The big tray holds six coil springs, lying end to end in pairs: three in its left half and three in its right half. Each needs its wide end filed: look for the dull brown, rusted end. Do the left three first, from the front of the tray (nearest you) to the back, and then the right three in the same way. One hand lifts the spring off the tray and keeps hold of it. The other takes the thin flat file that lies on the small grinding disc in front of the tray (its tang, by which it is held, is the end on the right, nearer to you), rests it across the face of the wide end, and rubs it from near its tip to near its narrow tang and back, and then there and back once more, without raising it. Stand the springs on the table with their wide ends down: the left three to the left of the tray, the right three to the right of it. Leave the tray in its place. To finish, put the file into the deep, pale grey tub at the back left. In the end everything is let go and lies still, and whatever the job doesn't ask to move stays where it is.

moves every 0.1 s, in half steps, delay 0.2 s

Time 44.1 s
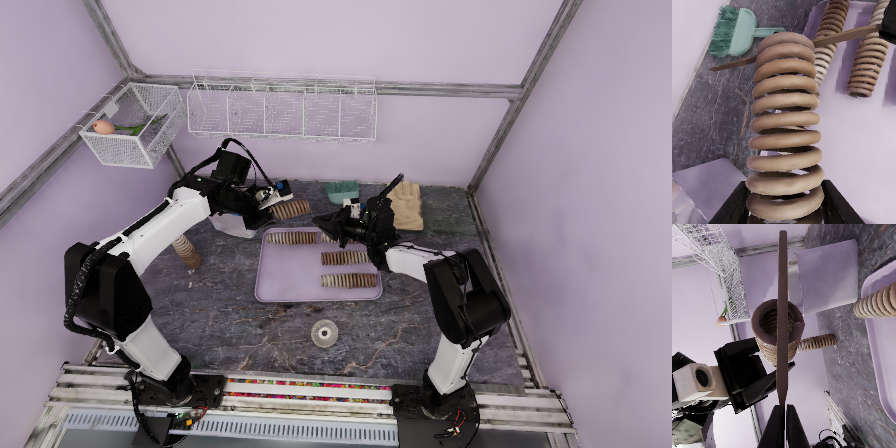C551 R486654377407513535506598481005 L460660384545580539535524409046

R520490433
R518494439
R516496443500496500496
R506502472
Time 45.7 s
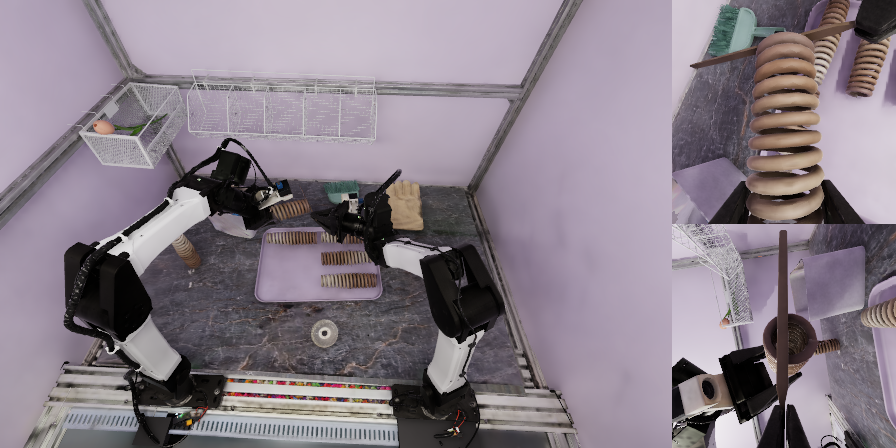C551 R484654383407512536506598483005 L460660384545580539535524409046

R503504480
R511502459496496500496
R516500443496496500496
R520484433
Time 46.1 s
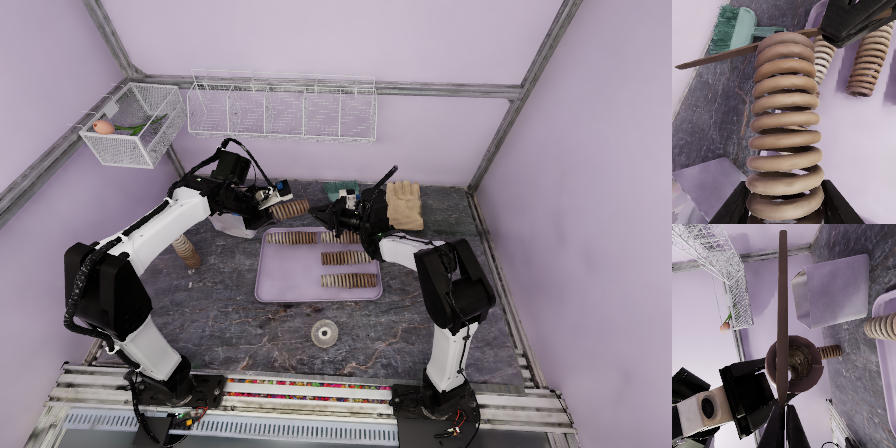C551 R483655385407512536506598483005 L460660384545580539535524409046

R520470431
R520466431504496502496
R518474435
R513486449
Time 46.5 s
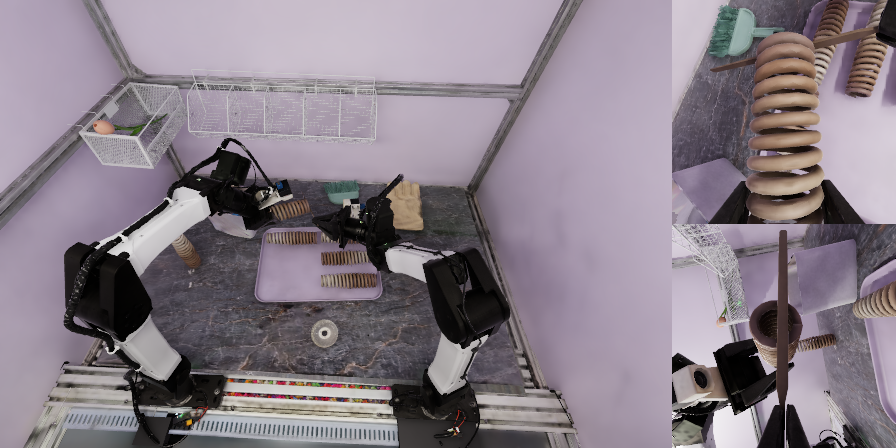C551 R486655377407513535506598481005 L460660384546580538535524409046

R511494453
R509500457
R511500455
R509498459
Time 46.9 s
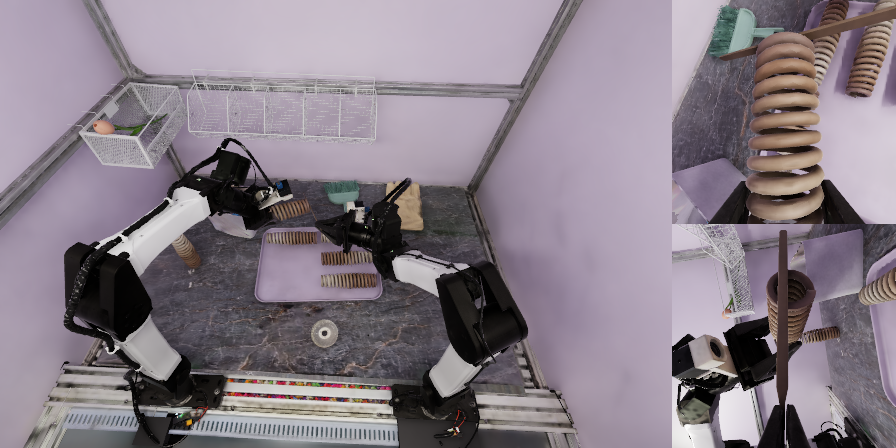C551 R488652371407511535505598483005 L460660384546580539535524409046

R508498463
R506502466498496500496
R508504463
R508504463
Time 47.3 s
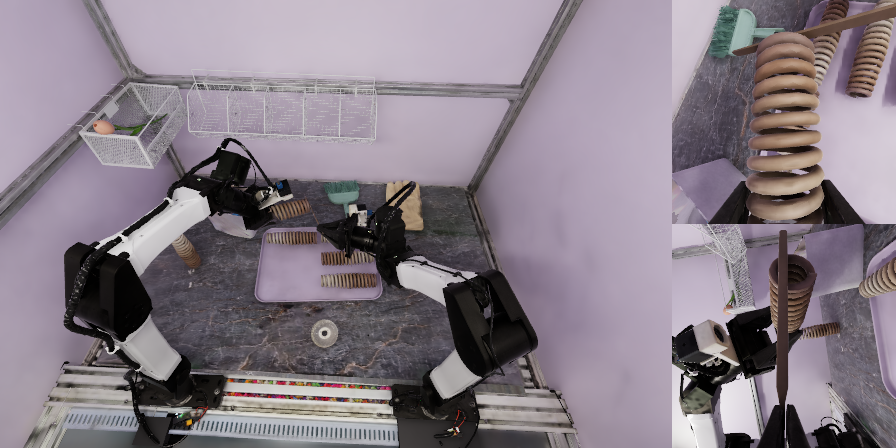C551 R489650368407511535505598483005 L460660384546580539535524409046

R506500468
R502498476
R501502480
R501504480
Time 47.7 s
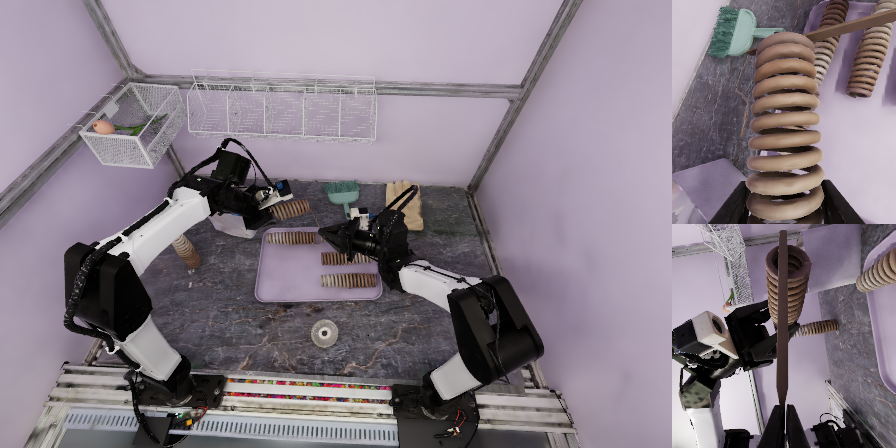C551 R490651365407511535505598483005 L460660384546580539535524409046

R501504480
R501504480
R501502484
R499500488
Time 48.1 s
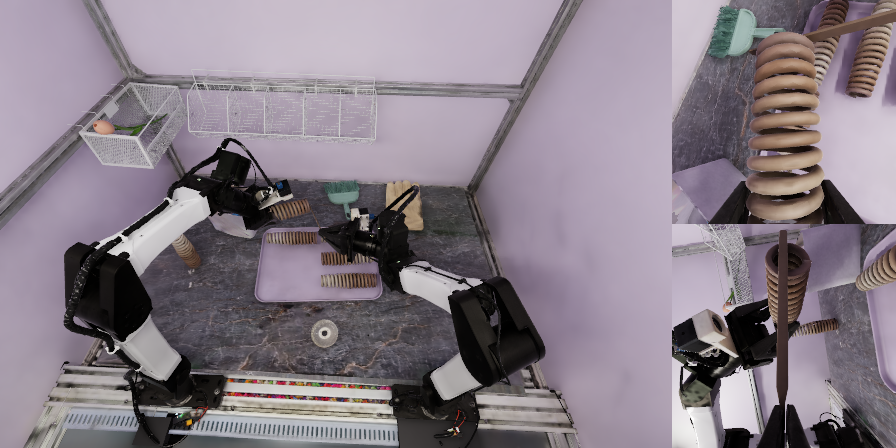C551 R490651364407511535505598483005 L460660384546580539535524409046

R498500492
R498500492
R498502494
R498502494
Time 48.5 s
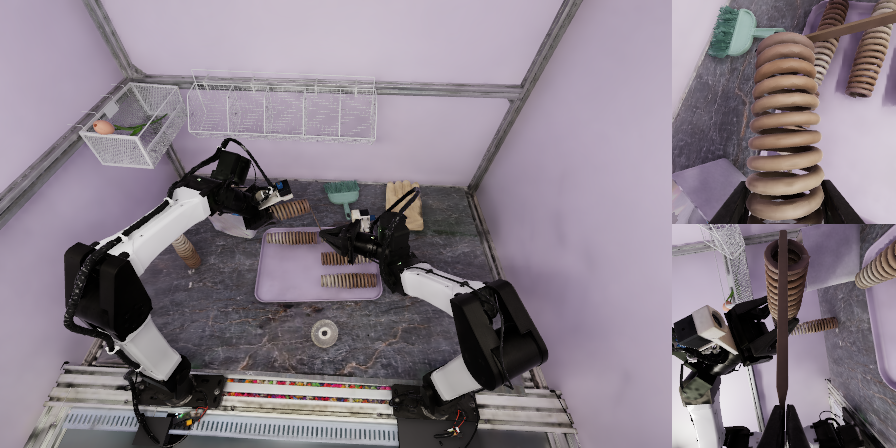C551 R491651363407511535505598483005 L460660384546580539535524409046

R498502494
R498502494
R498502494
R498502496
R498502496
R498502496
R498502496
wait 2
R508500501500500500496
R518500507500504500496
R533500514502508500496
R547500521502514500496
R554498525502518500496 L490502495500500508490
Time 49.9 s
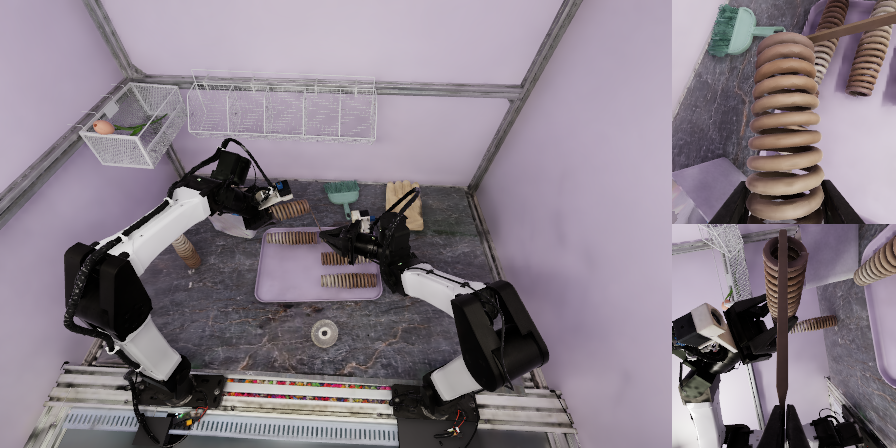C551 R491651363407511534505598482005 L460660384545580538535524409046

R554496527502520498496 L477508489501500518490
R572494534504528498496 L444520475499500540490
R590494534504534498496 L413532459498500562490
R604498536504538498496 L376542444494504589490
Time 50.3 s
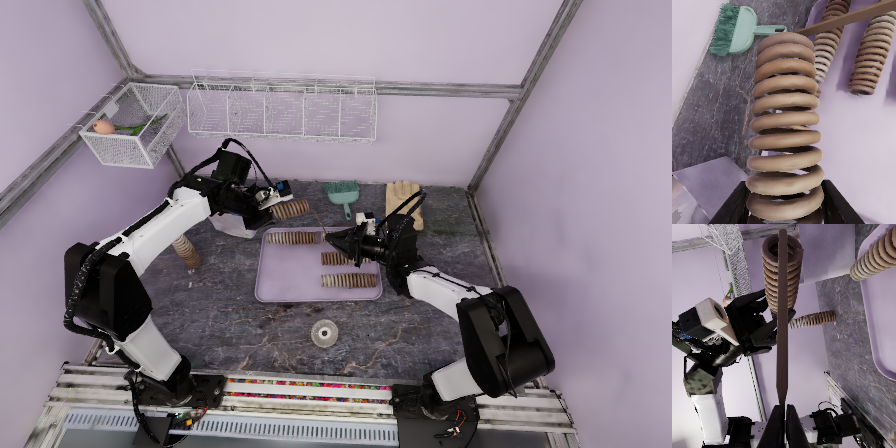C551 R495651361406511533505598481005 L459660384543581540534526410046

R606498535504540498496 L349552431489506607490
R588498533504534498496 L333556428481510619490
R570500530504530498496 L323558427474512626490
R548502529504524496496 L324550439470516630490
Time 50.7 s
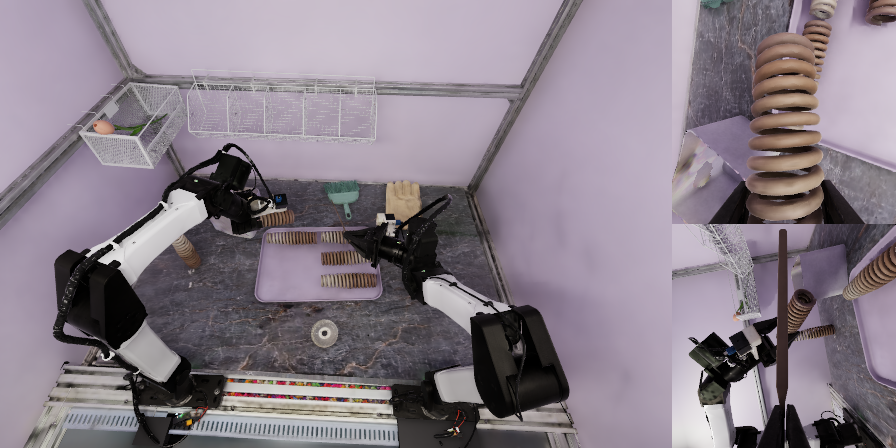C551 R508650362410510543502598482005 L446662380515590542521539410046

R536504528502520496496 L326538447466520632490
R530502528502520496496 L335530460460524631490
R530500528504520496496 L344528470454524631490
R530500530504520498496 L364536476453522621490
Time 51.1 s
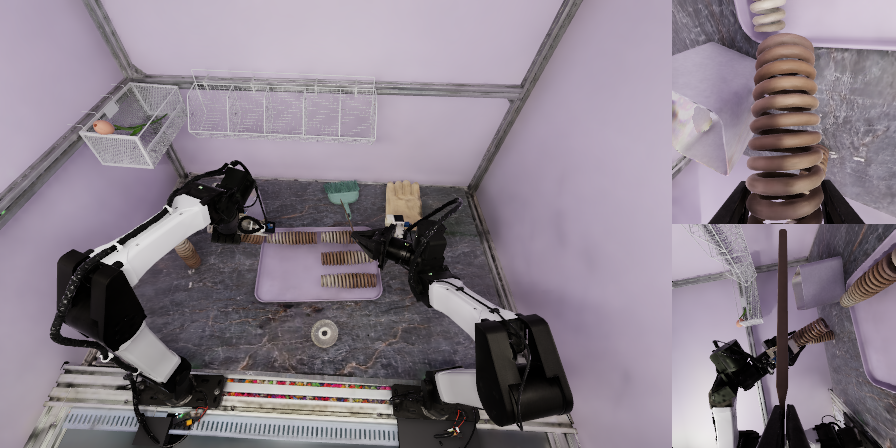C551 R511650362412510546501598481005 L426667374472588538493537407046

R530500530504520498496 L380538477455520611490
R528500528504518498496 L404540478461514589490
R519500523504514498496 L423542483470508570490
R511500515504510498496 L439542484477504556490
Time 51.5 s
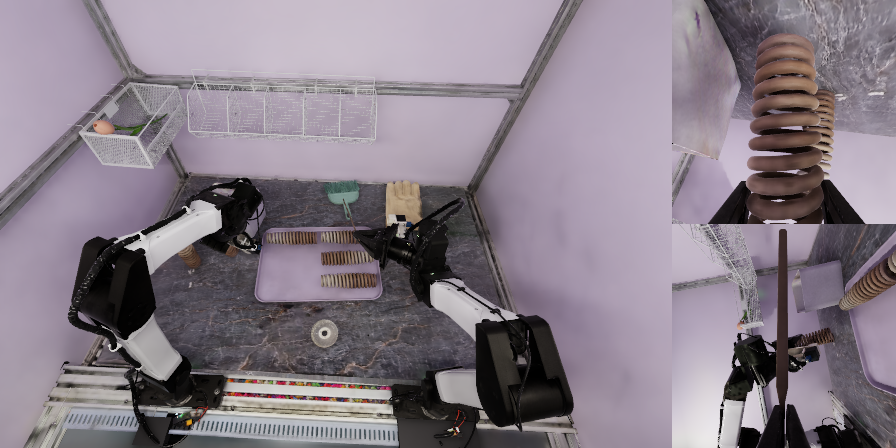C551 R513650363413510548501598482005 L413673373441574533470518406046

R505498510502506498496 L447544479479502547490
R502498506 L450538475481500541490
L450532473480498539490
L452522473480498539490
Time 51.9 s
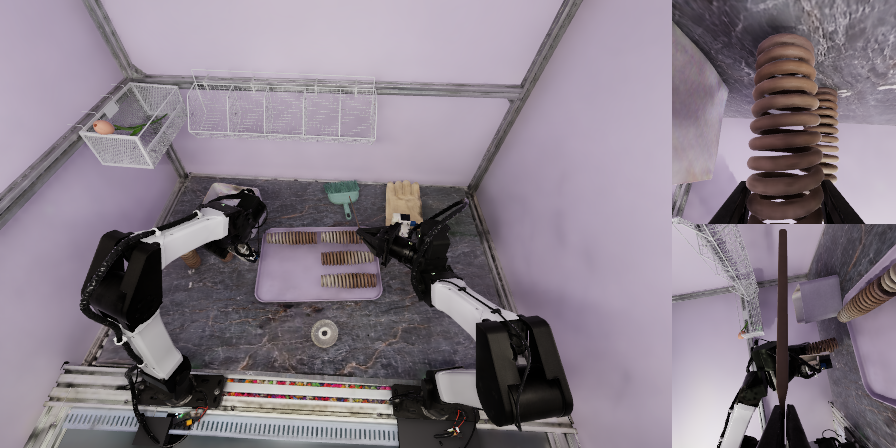C551 R515650365416511553501598482005 L410679375435568533466513407046

L452516471478498539490
L450512469478498539490
L450510465476498540490
L448510463476496540490
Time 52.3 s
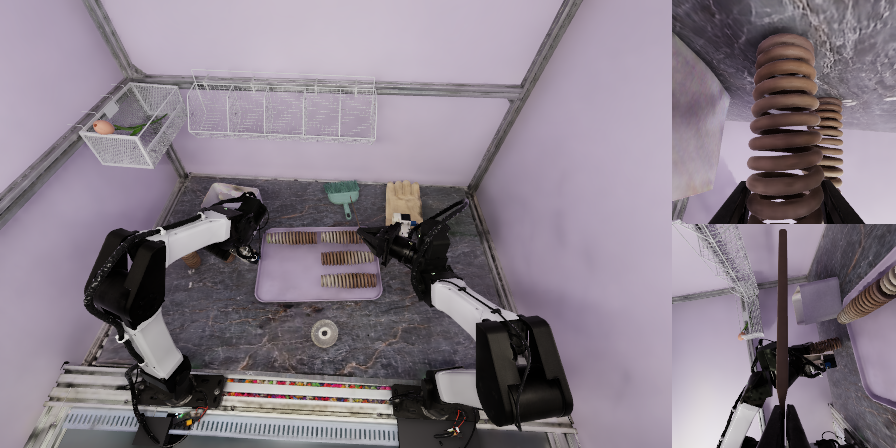C551 R515650366416511553501598483005 L410682376435568535465514407046

L450508463476496540490
L450508463476496540490
L452506465478498537490
L460504466478498529490
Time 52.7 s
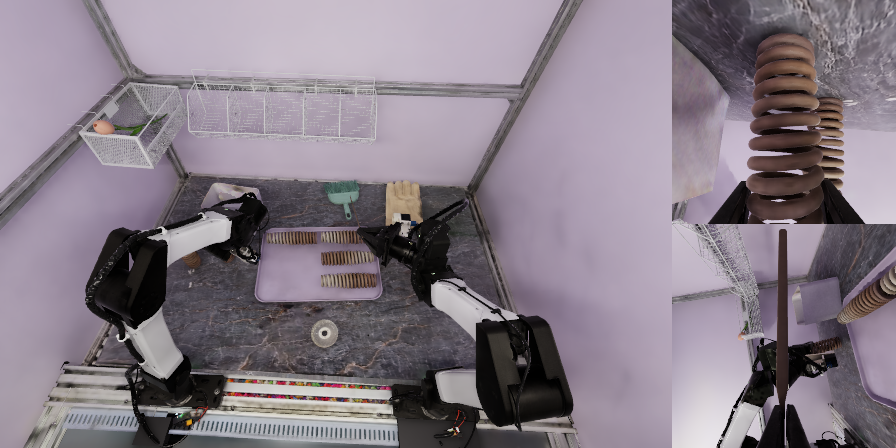C551 R515650366416511553501598483005 L410682376433566534465513407046

L468504468479498523490
L478504473481500515490
L489504479485500509490
L493504482486500505490
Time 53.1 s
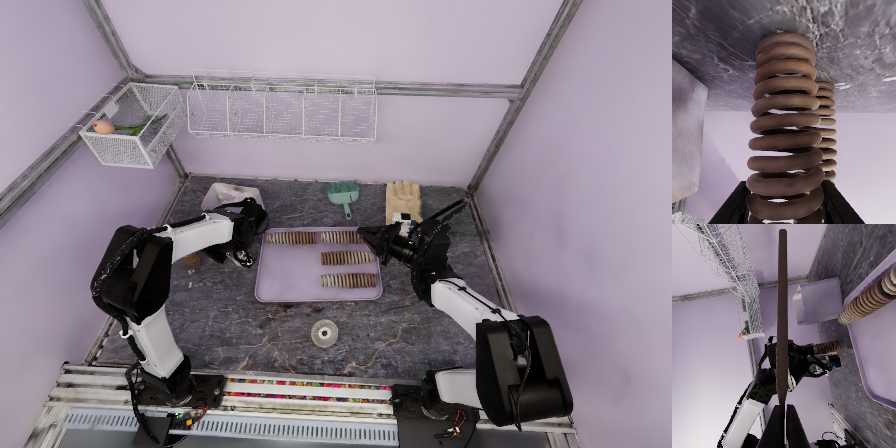C551 R515650366416510553501599483005 L405682374426559531466506406046

L497504486490500503490
L499502490494500500490
L502502496
L504502498
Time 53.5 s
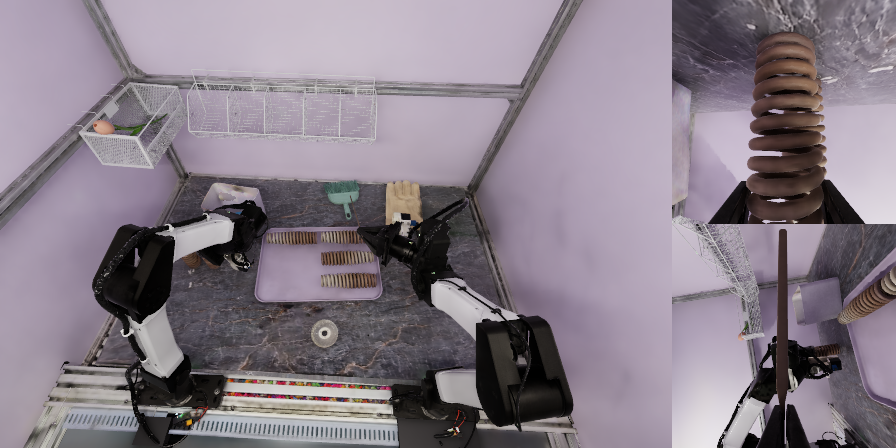C551 R515650366416511553501598483005 L403683372423558528466500406046

L504502498
L504502498498500498524
L504502498498500498524
L504502498498500498521
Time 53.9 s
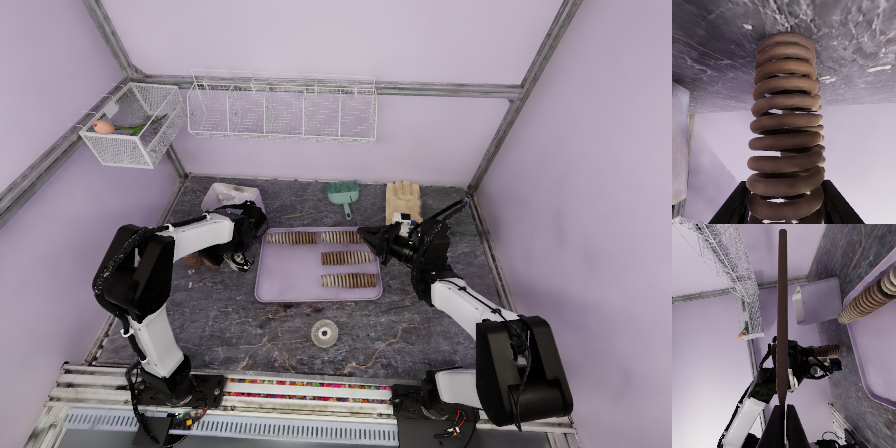C551 R515650366416511553501598483005 L403683372423558528466500406047

L506502506
L507502510506502496500
L509502509506502494500
L514500507506500496500
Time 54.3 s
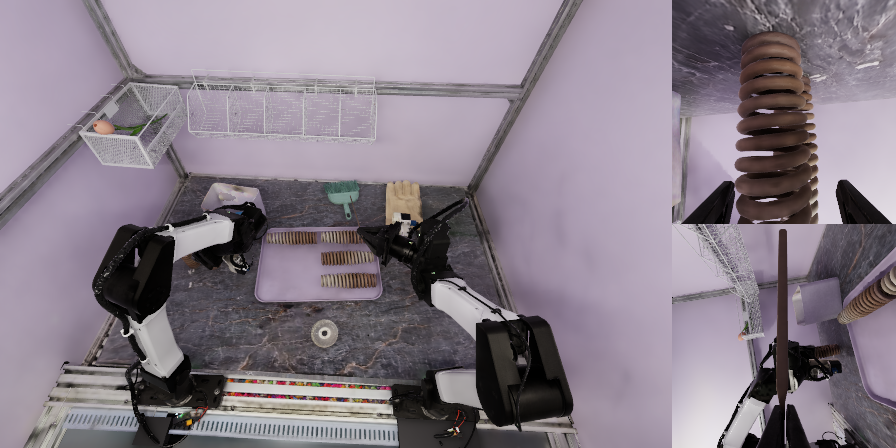C551 R515650366416511553501598483005 L403683370422557526466496406069

L518498503504500496500
L532488494
L545480487
L563472482501496492500
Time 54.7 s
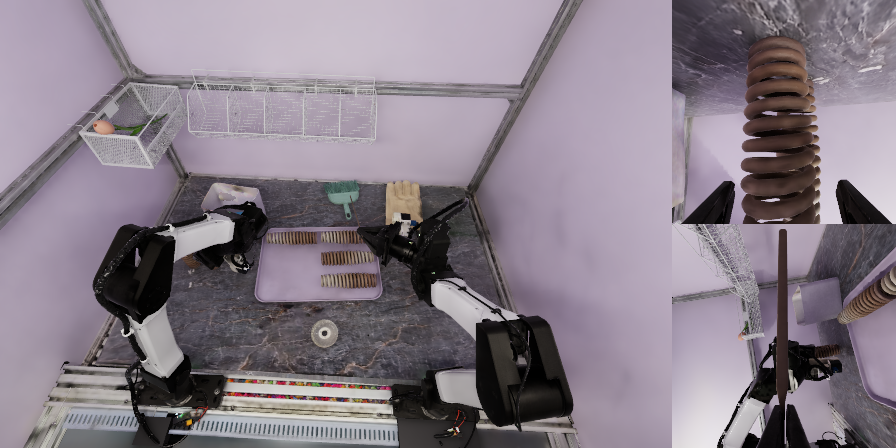C551 R515650366416511553501598483005 L404683371423558527466498406069

L573468477497490486500
L583474483492480466500
L591480488485474451500
L600498498478466429500
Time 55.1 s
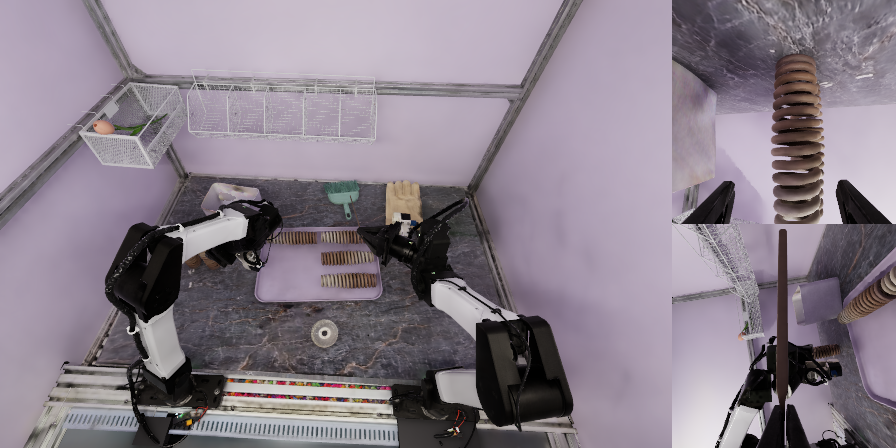C551 R515650366416511553501598483005 L416679371427562528465501406069

L608514503473464414500
L613530515470464402500
L612538523467466396500
L605542538471470390500
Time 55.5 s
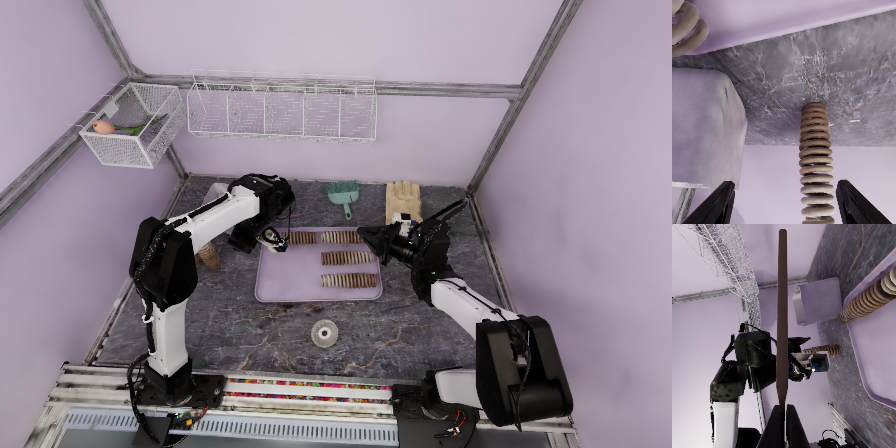C551 R515650366416511553501598483005 L433676375450585517478507403069

L603540550477476383500
L592534556483482389500
L586522569493488394500
L574508562501494414500
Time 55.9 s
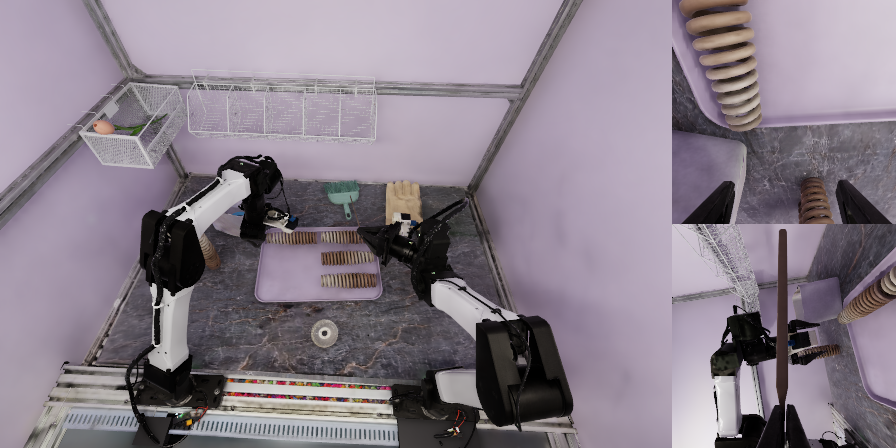C551 R515650366416511553501598483005 L445683382496600500497500400069

L563498552506500430500
L548488535507504451500
L538488524506504468500
L525490514505504480500
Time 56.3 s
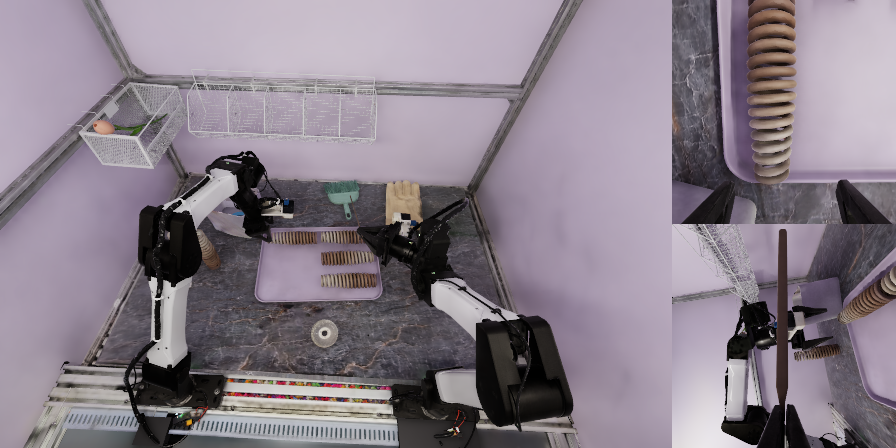C551 R515650366416511553501598483005 L452686389532595498504496400069

L519492513505504486500
L515494513503502488500
L513494513503502490500
L509494511503502492500
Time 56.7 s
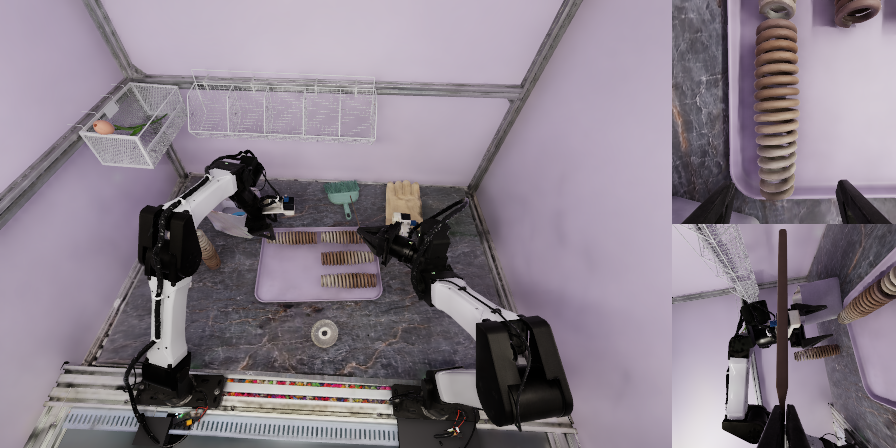C551 R515650366416511553501598483005 L455686390539592498502497400069

L504496508504502496500
L500496504
hold
hold
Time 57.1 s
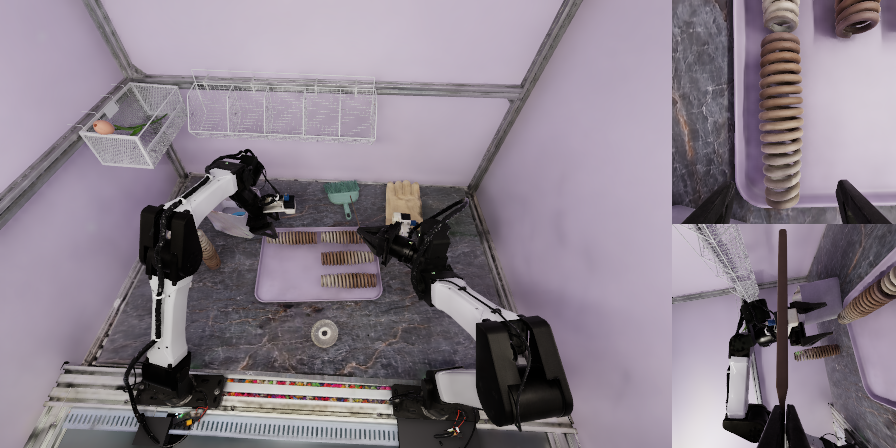C551 R515650366416511553501598483005 L456685391542591499501498400069

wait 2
L500504500504498498500
L504510498510498495500
L510526495517498491500
L516524495525500488500
L527514508531500486500
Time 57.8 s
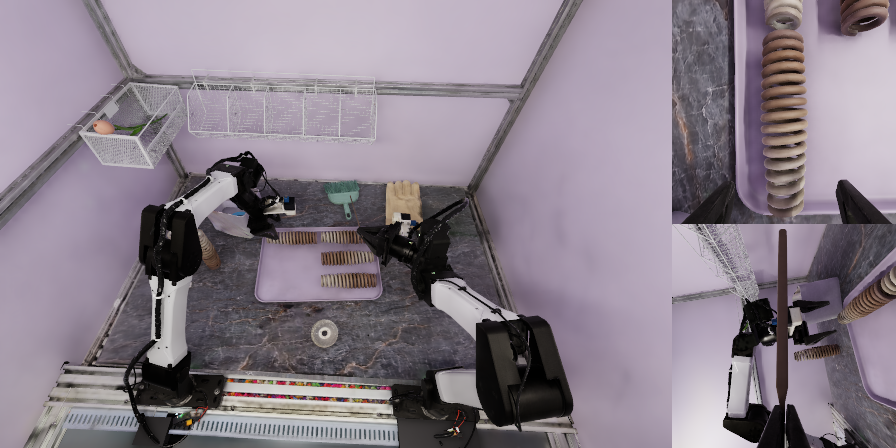C551 R515650366416511553501598483005 L457689391543590499501498400069

L538510524535500484500
L542512529529498486500
L542516525521498491500
L539508520516498493500
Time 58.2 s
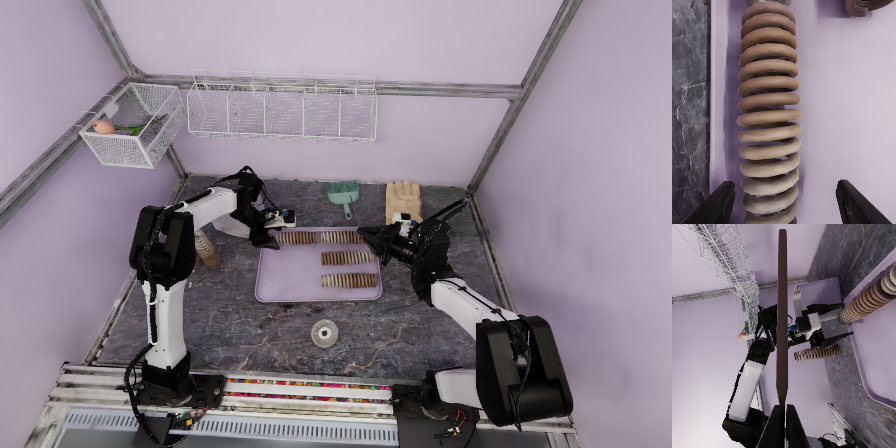C551 R515650366416511553501598483005 L457698389547588506501506400069

L533512514510498495500
L522518503
L516520497
L511522491496496500500
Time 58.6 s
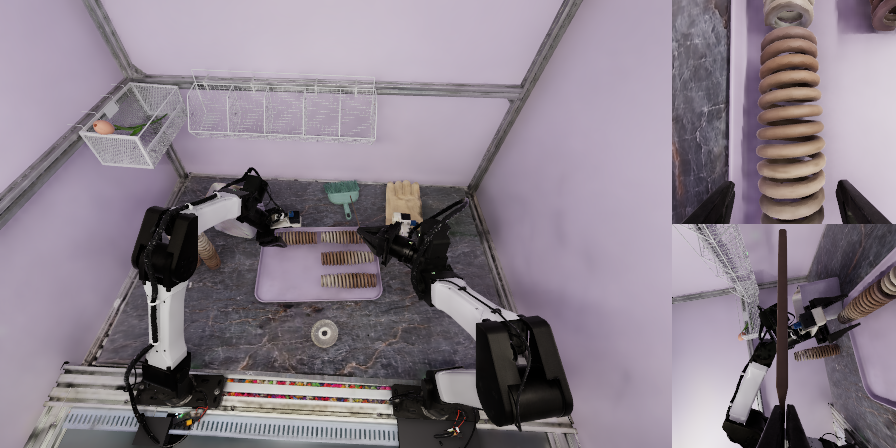C551 R515650366416511553501598483005 L462698393550586514501515401069

L507522490494496500500
L507520488494498500500
L505520488494498500500
L505520488494498500500
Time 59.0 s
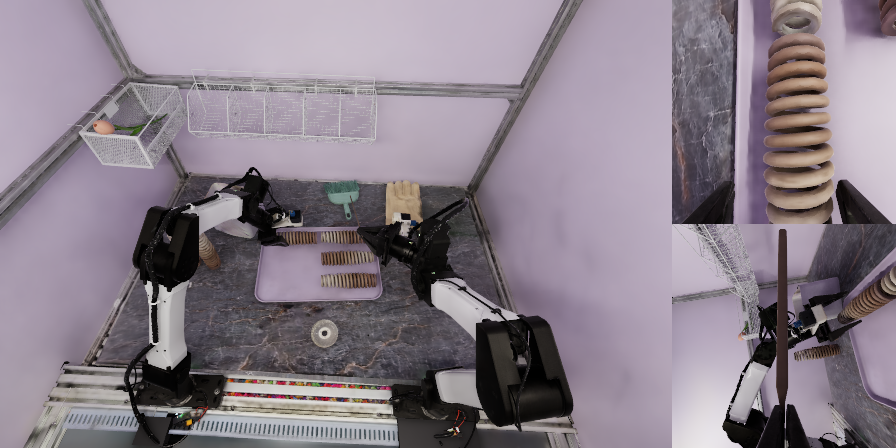C551 R515650366416511553501598483005 L463699394550585515501516401069

L505516488494498500500
L505510492
L504504498
hold
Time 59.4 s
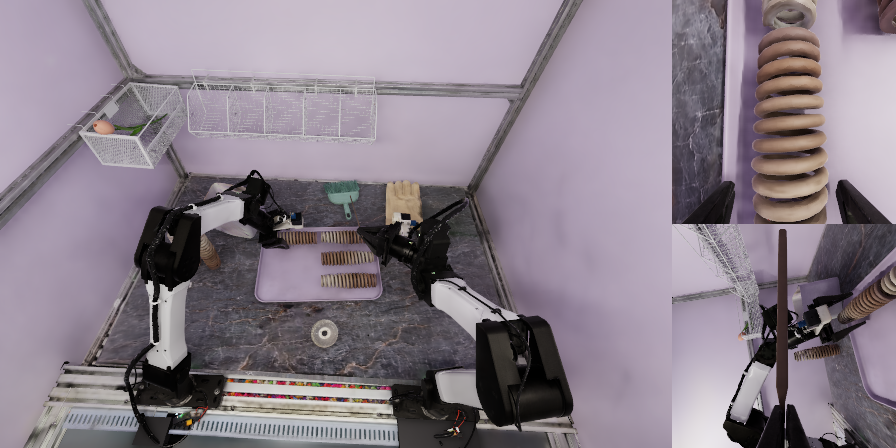C551 R515650366416511553501598483005 L464701393550586513502514401069

hold
hold
L498500500500500500460
L498500500500500500460
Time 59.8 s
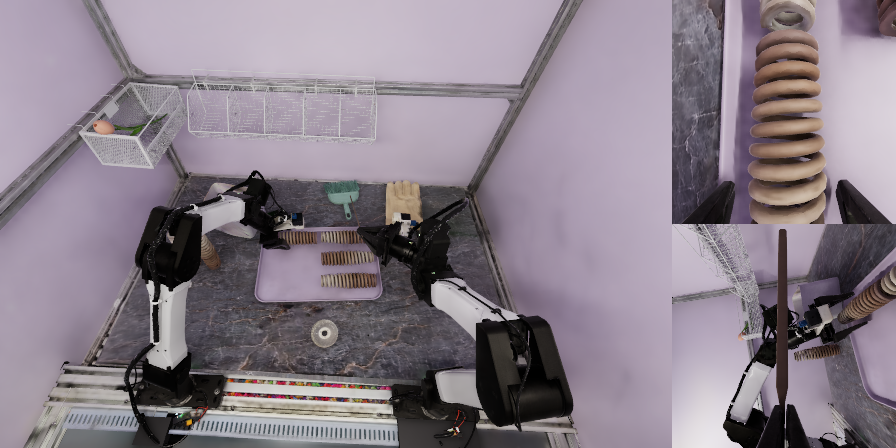C551 R515650366416511553501598483005 L464701393550586513502514401069

L498500500500500500460
L500500500500500500460
L500500500500500500460
L500500500500500500460
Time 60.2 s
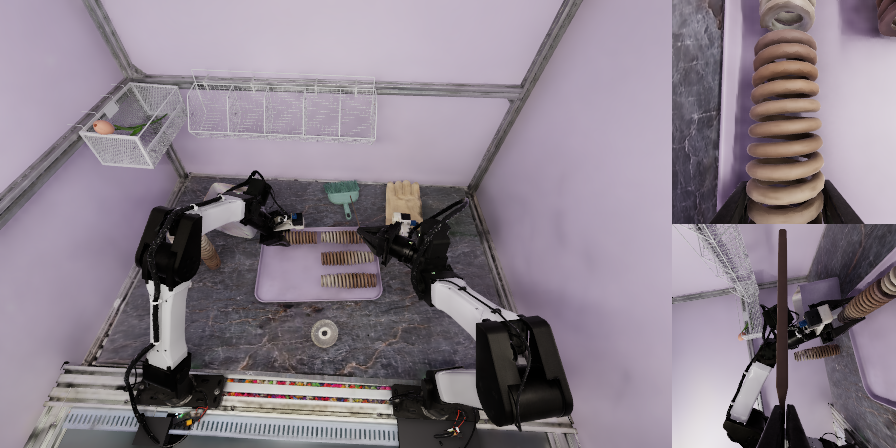C551 R515650366416511553501598483005 L464701392550586513502513401046

L500492500
L500482500
R490502501500498500496 L500460500
R482502501500494500496 L500438498
R466502502500490500496 L500408498502494502490
R450502501500486500496 L500382498508490501490
R446502497502486500496 L500366506514488499490
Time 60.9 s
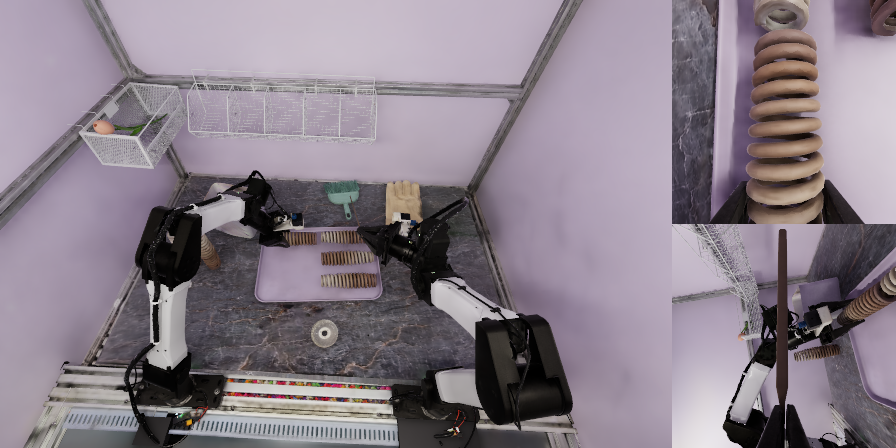C551 R515650366416511553502598482005 L463701391549587510503510401046

R448502497502486500496 L500342504522482499490
R466498498502492502496 L507350514526486494490
R464498500502492502496 L507340514530482492490
R458498499502490502496 L504340506528478492490
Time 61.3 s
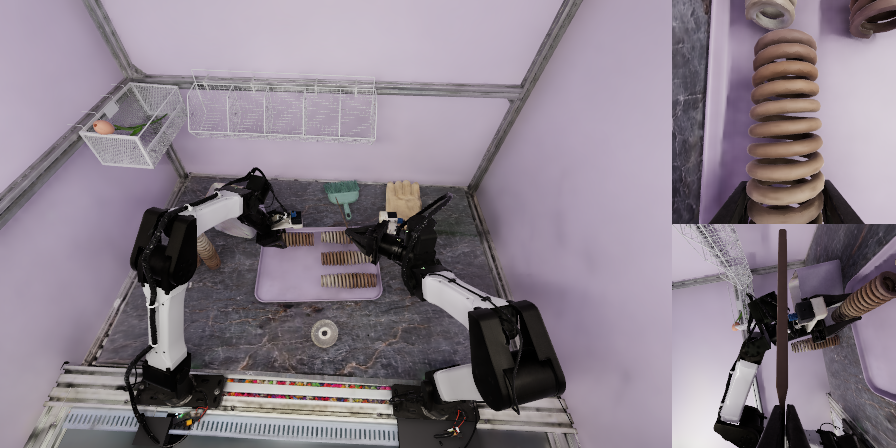C551 R507651366412512546503598481005 L462695387544590509508506400046

R460498501502490500496 L500356504526478494490
R464498498500490500496 L498358500526478494490
R472498498500494500496 L498368498526478494490
R474500496500494500496 L496376496526478494490
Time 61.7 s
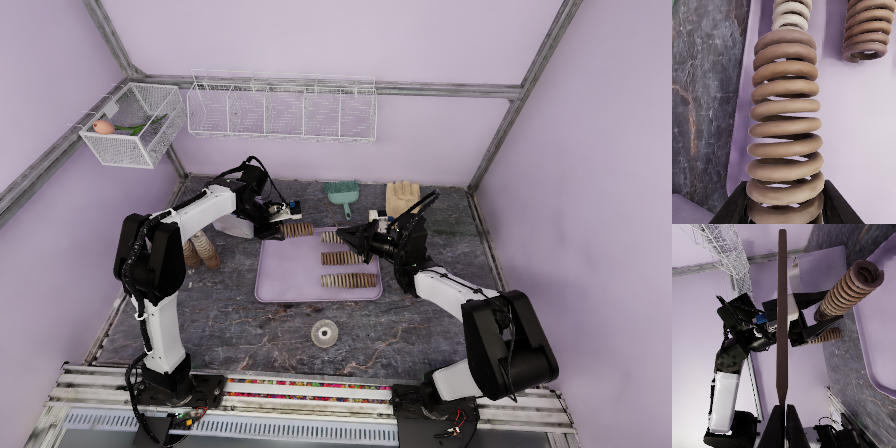C551 R501651366410511541504598482005 L461683387542589517517511402046

R478506495498494500496 L496384498526480494490
R482506497 L496392500526484492490
R484504499 L498400504524486493490
R486502497500496500496 L498406506524488493490
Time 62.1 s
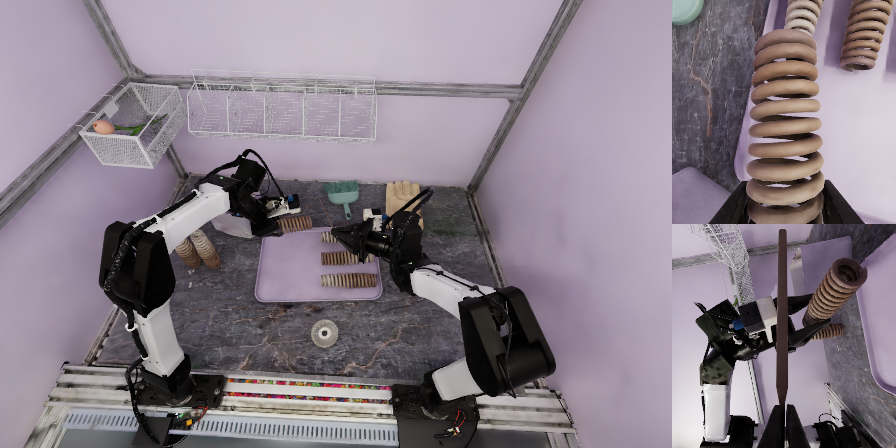C551 R498650365408511539505598483005 L461675384539589523525513404046

R488502499 L500406506526490492490
R490502499 L500404506526492492490
R488502497 L500400506527492490490
R488502495 L500400508527490490490
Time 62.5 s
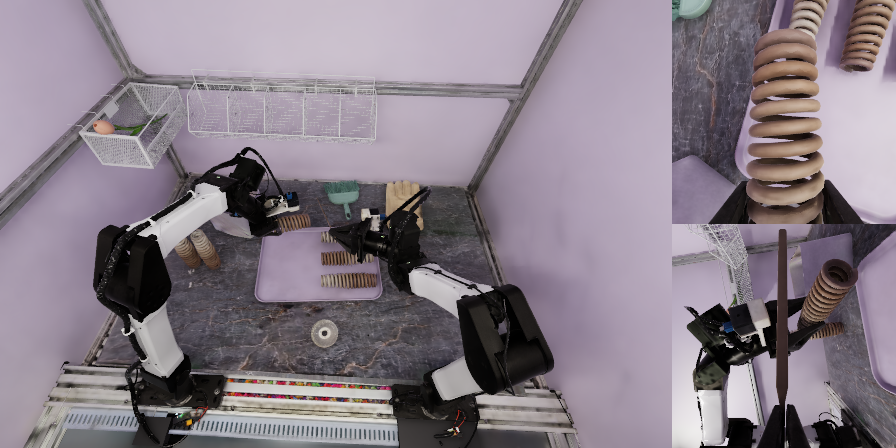C551 R497651365408511538505598482005 L460673383537590525530514406046

R488502497 L501406510527492490490
R492502499 L503412512526494492490
R494502498 L503418512526498492490
R494502500 L503422514526498492490
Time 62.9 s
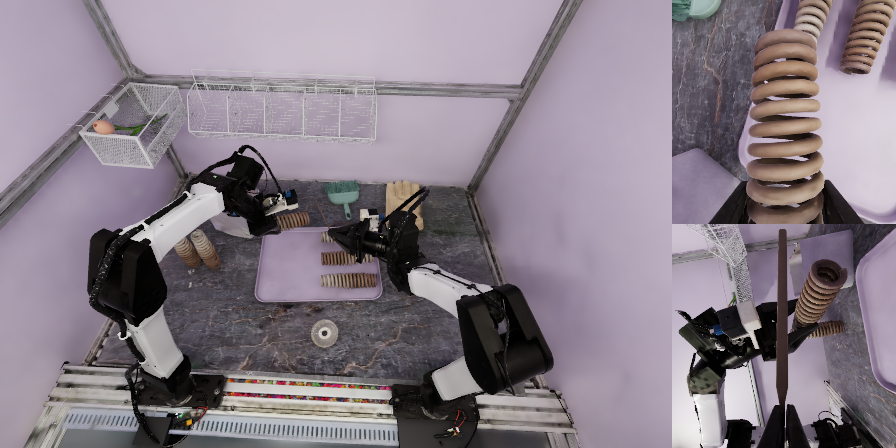C551 R496651365408511537505598483005 L459670382536589527533515407046

R494502500 L505420516525498490490
R494502500 L505420516527498490490
R496500500 L505424516525498490490
L505436516522500493490
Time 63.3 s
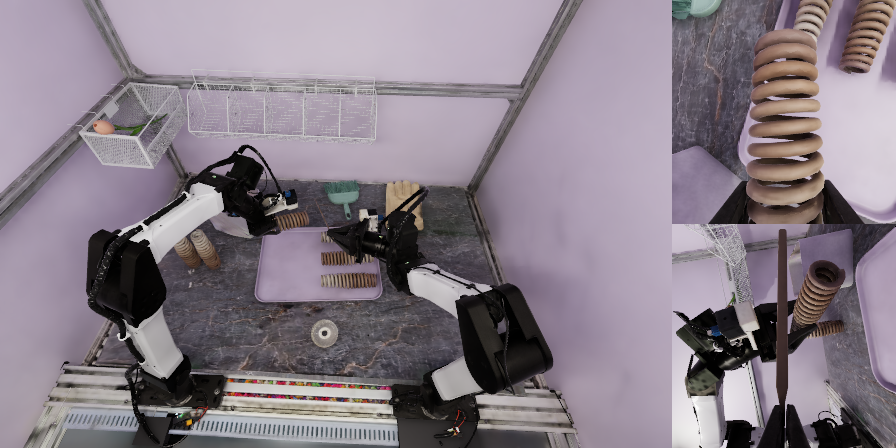C551 R496651364408512537505598482005 L459669382535589528534515407046

L507458516516500495490
L505482514508500498490
L505492512
L503496510
